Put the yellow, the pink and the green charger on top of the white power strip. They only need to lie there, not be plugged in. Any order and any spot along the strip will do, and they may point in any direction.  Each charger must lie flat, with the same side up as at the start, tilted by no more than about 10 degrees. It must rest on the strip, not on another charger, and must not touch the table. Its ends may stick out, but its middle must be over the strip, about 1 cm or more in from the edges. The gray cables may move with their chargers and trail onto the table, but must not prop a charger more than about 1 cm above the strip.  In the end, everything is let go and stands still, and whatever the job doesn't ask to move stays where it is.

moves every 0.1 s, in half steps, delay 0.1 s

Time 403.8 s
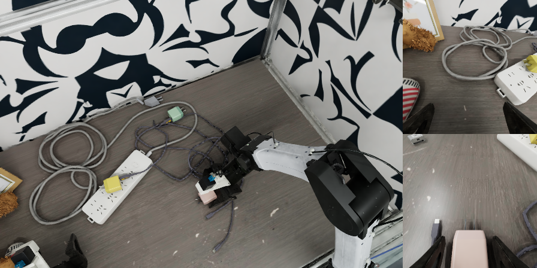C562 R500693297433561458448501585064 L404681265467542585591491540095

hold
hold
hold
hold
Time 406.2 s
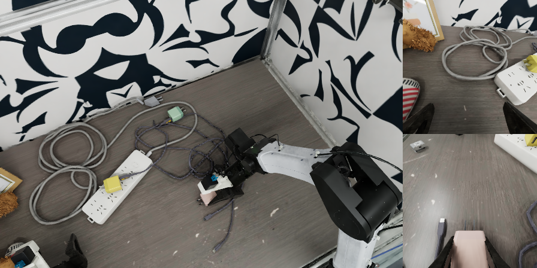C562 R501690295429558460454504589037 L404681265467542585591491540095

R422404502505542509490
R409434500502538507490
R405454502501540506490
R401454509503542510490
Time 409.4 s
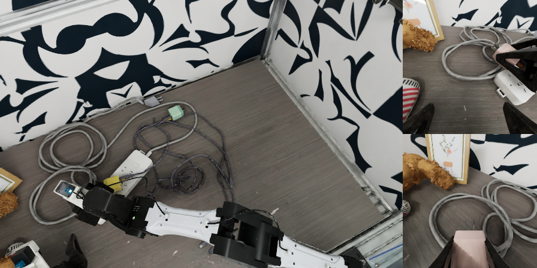C562 R407679295412535532534499594037 L404681265467542585591491540095

R445442512509506527490
R450448512509506525490
R462460506505508519490
R473474505503512512490
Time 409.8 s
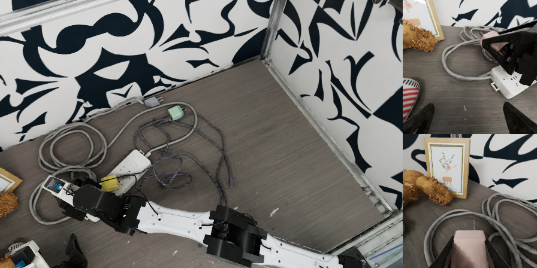C562 R399675298410526535536500593037 L404681265467542585591491540095

R494486498498516503490
R509492492492518497490
R523498487489520491490
R529482489488522493490
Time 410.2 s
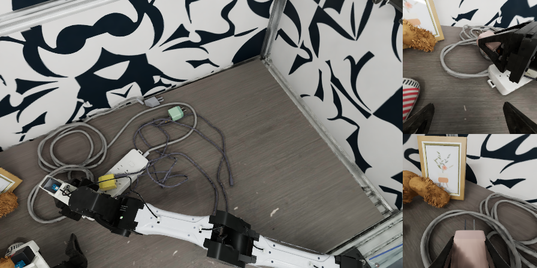C562 R399678298412529539540498592037 L404681265467542585591491540095

R535474492488526493490
R536462493487528495490
R547456491486534492490
R552448492485538490490
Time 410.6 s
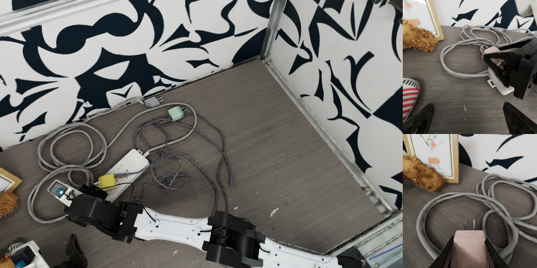C562 R404684296420541544548499588037 L404681265467542585591491540095

R541442494489532494490
R539446495491530495490
R537446498494530495490
R538448500494528495490
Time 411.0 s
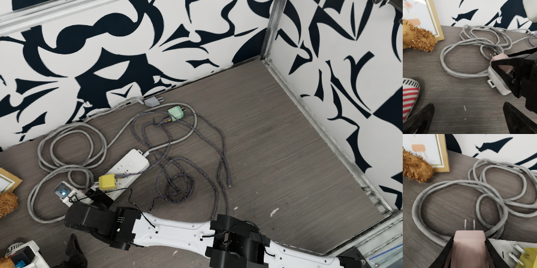C562 R411685294430552549558500582037 L404681265467542585591491540095

R536448500495526493490
R527446501498520499490
R524446501498518499490
R522448502500518500490
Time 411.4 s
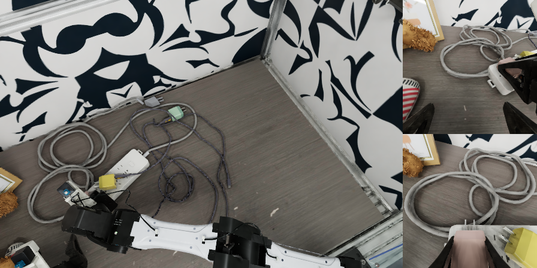C562 R415686293438558553565500576037 L404681265467542585591491540095

R524450501500518497490
R526452500500518497490
R524452499501518498490
R516452500503514500490
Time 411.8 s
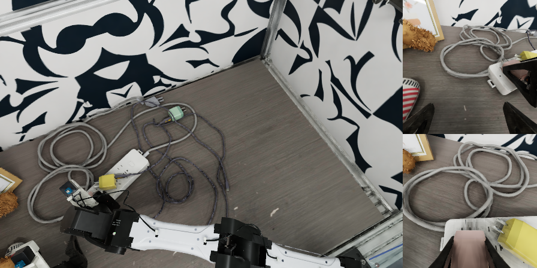C562 R418686293442562554568500573037 L404681265467542585591491540095

R513452500504512501490
R506452502505510504490
R500452503507510508490
R498452503507508511490
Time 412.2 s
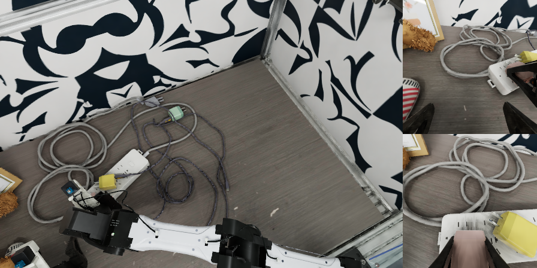C562 R420686292446565554570498572037 L404681265467542585591491540095

R495452503509508512490
R495452503509508512490
R495452503507508511490
R495452503507508511490
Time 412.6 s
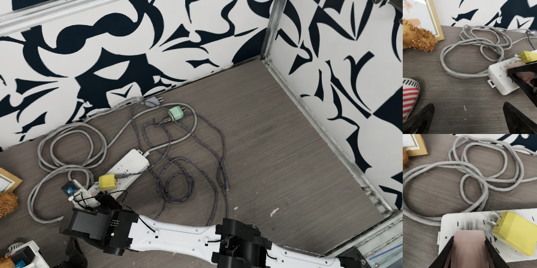C562 R420686293446565554570498572037 L404681265467542585591491540095

R495452503507508511490
R495452503507508511490
R495452503507508511490
R495452503507508511490
R495452503507506511490
R492456504506504512490
R493464502505502509490
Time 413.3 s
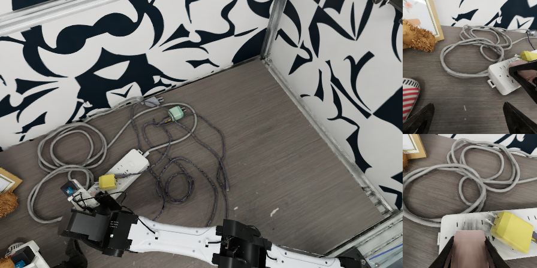C562 R420684293447564556571497570037 L404681265467542585591491540095

R493464502503502510490
R493466502503502510490
R493466502503502510490
R492466501503502510490
R492466501503500510490
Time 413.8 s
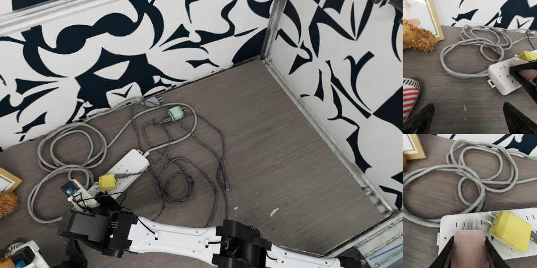C562 R421684293448563557572497569037 L404681265467542585591491540095

R492464501503500510490
R492466501503500510490
R492466501503500510490
R492466501503500510490
R492466501503500510490
R492466501503500510490
R492468501501500508490
R494470501502500507490
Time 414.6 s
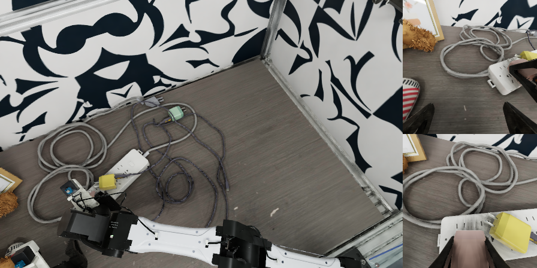C562 R420683293447562558572497569037 L404681265467542585591491540095

R497476500
R497478500
R498480499
R498484499
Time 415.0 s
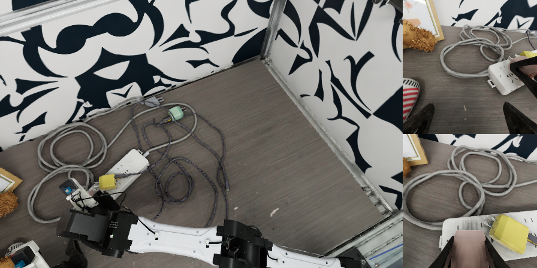C562 R420682293446561558572498569037 L404681265467542585591491540095

R498488499
R498490499
R498490499
R489490501503498505490
R482492504507496508490
R476494504508496509490
R476500504508496509490
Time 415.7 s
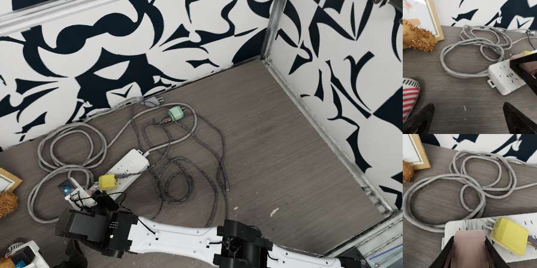C562 R418680293444558559572500569037 L404681265467542585591491540095

R476508504508496506490
R475514506508496506490
R473522505509494505490
R479538504507496501490
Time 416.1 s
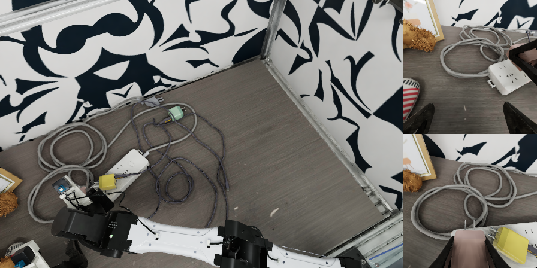C562 R416675294440553560571502570037 L404681265467542585591491540095

R488552503505496497490
R492556501502496494490
R494552501502498494490
R496554502502498491490
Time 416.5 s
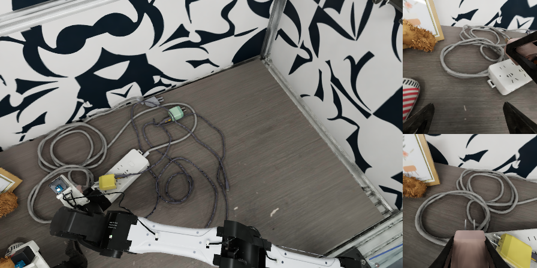C562 R414674294438550560571502571037 L404681265467542585591491540095

R497556500502498491490
R497556500500498490490
R497556500500498490490
R497554500500498490490
R500556500500498490490
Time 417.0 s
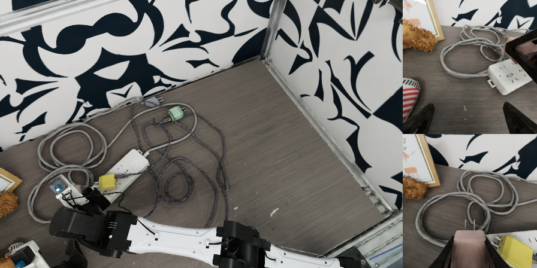C562 R413673295437549561571503571037 L404681265467542585591491540095

R503558500500498490490
R503558500500498490490
R501558498500498490490
R498544499499498492490
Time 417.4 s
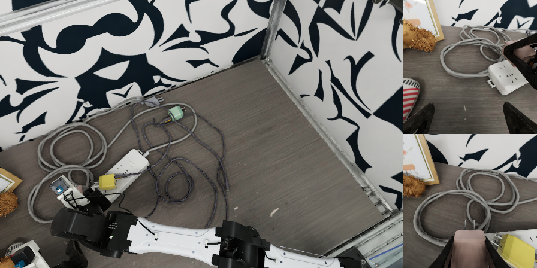C562 R413676294438550561571502571037 L404681265467542585591491540095

R497540500501498493490
R497540500501498493490
R500548500500498490490
R500550500500498490490
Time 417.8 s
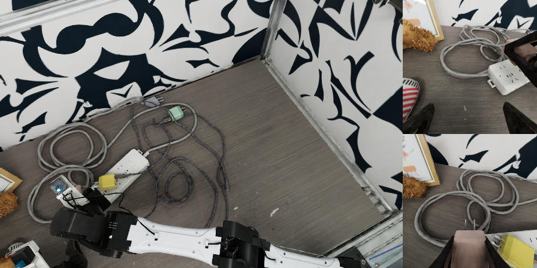C562 R413674295438549561571502571037 L404681265467542585591491540095

R501550498500498490490
R501550498500498490490
R500550500500498490490
R501550498500498490490
R501550498500498490490
R500552500500498490490
R500550500500498490490
R501550498500498490490
R501556498500498490490
R501564498500498490490
R501566498500498490490
R503570500500498490490
R501568498499498492490
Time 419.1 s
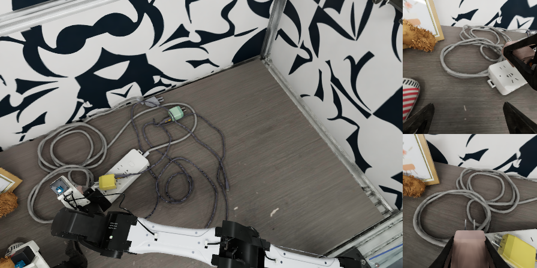C562 R413676294438550561571502571037 L404681265467542585591491540095

R500564500501498493490
R500558500501498493490
R500560500501498493490
R500560500501498493490
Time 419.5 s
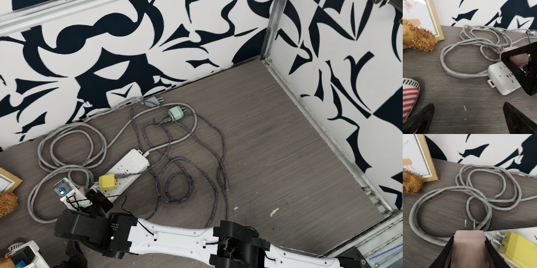C562 R413679294438550561571501571037 L404681265467542585591491540095

R503566500501498493490
R503568500501498493490
R503566500501498493490
R500554500499498494490
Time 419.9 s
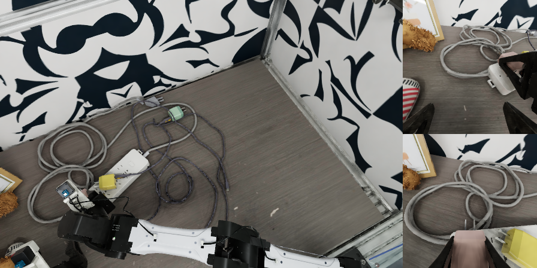C562 R414683294439551561571501571037 L404681265467542585591491540095

R500552500
R500556500501498493490
R503564500501498493490
R503566500501498493490
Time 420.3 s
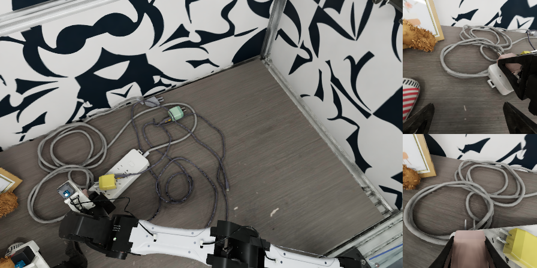C562 R414683294438550561571502571037 L404681265467542585591491540095

R504570498499498492490
R503568500499498492490
R503570500501498493490
R504572501499498492490
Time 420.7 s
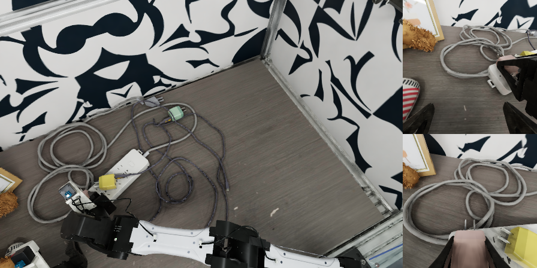C562 R414685294438549561571502571037 L404681265467542585591491540095

R506580499500498490490
R500500500500500500490
hold
hold
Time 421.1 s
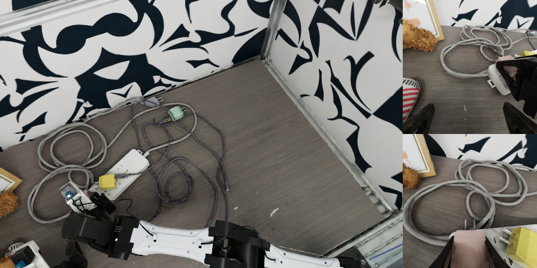C562 R413685294437548561571503571037 L404681265467542585591491540095

hold
R500504500501500498514
R500504500501500498514
R500504500500500500513
R500504500
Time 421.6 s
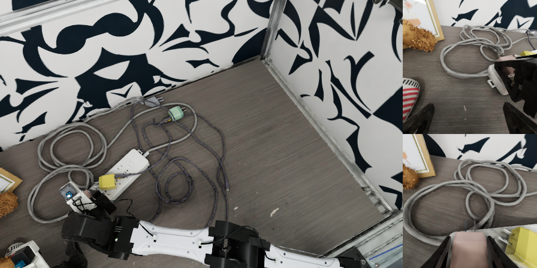C562 R414685294438548561571502570049 L404681265467542585591491540095

R498504499
R498504499
R498504499
R498504499
R502492497
R505480494
R509458489
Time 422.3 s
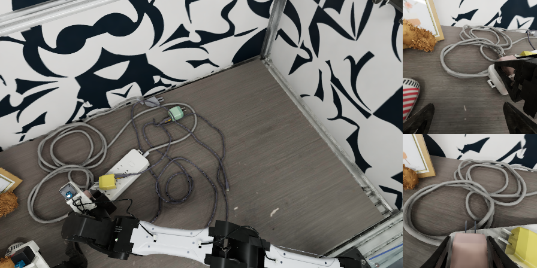C562 R414685294438548561571502570049 L404681265467542585591491540095

R514438486
R518430484
R522432484
R531456493498500493500
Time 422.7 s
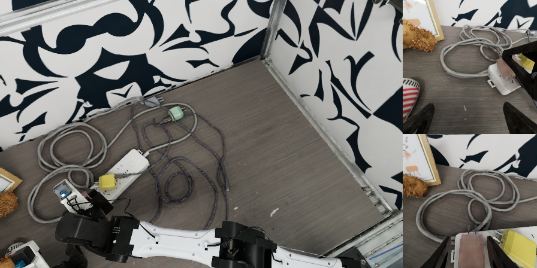C562 R415671292436545562570504571049 L404681265467542585591491540095

R536482503497500490500
R541504512496502489500
R542514521496502489500
R546512529496502492500
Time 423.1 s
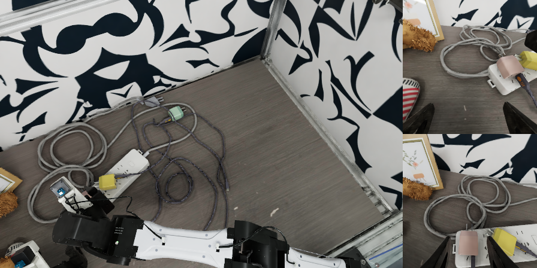C562 R419667291436547561570503571049 L404681265467542585591491540095

R548504535497504495500
R554494548496504499500
R556486552
R563484552496502502500
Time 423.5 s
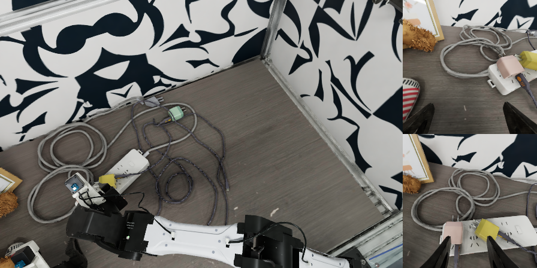C562 R428668295440551562572500569049 L404681265467542585591491540095

R565484553496502502500
R542490538
R544494537496498499500
R552498538497498498500
